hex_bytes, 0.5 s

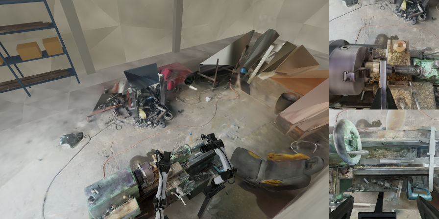R 386 1316 882, -25 88 40, 86 1 50, 92. L -47 1253 708, -32 74 59, 85 -5 53, 6. Camera 1765, 0 68 74, 100 0 0

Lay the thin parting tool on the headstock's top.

80080080080080080000089647B7B58647D2853FFF
